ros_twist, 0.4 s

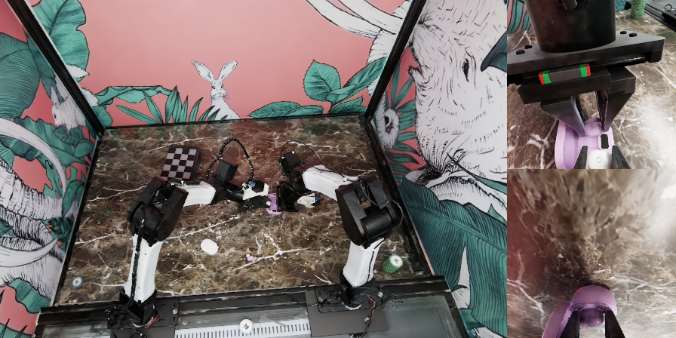R 310 -130 34, 6 33 -94, -100 5 -4, 19. L 312 -83 59, -19 -90 -40, -97 24 -7, 19. Camera -166 -9 986, 56 -4 -83, -7 -100 -1

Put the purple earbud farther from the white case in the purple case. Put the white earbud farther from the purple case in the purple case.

right_twist: {linear: {x: 0.000, y: 0.000, z: 0.000}, angular: {x: 0.00, y: 0.00, z: 0.00}}
right_gripper: {position: 0.034}
left_twist: {linear: {x: 0.010, y: -0.023, z: -0.036}, angular: {x: 0.01, y: 0.01, z: 0.00}}
left_gripper: {position: 0.015}
